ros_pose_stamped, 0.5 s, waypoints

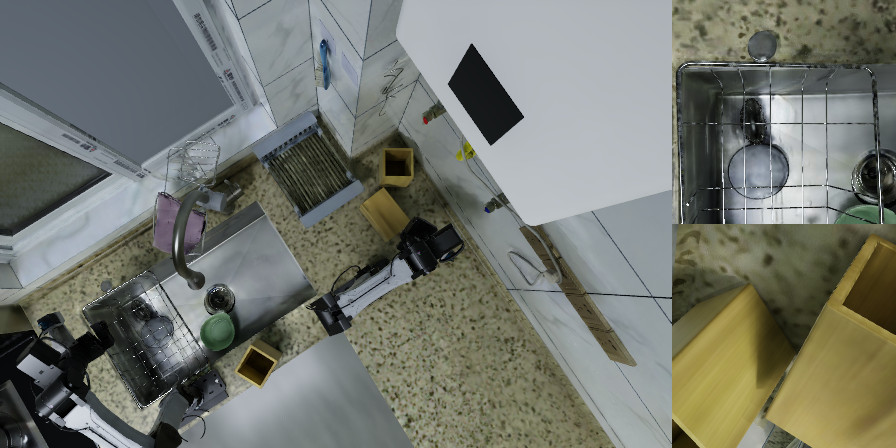R 75 -498 193, 45 -27 -85, -34 83 -44, 9. L 280 349 300, 47 -2 -88, -2 -100 2, 95. Camera 64 -240 1510, 9 -6 -99, -54 -84 0
right_pose: {position: {x: 0.0752, y: -0.4981, z: 0.1930}, orientation: {x: -0.222, y: 0.936, z: -0.191, w: 0.195}}
right_gripper: {position: 0.0094}
left_pose: {position: {x: 0.2795, y: 0.3489, z: 0.3005}, orientation: {x: 0.970, y: -0.006, z: 0.241, w: 0.009}}
left_gripper: {position: 0.0946}

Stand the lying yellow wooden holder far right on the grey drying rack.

right_pose: {position: {x: 0.0333, y: -0.4595, z: 0.1227}, orientation: {x: -0.068, y: 0.936, z: 0.013, w: 0.346}}
right_gripper: {position: 0.0377}
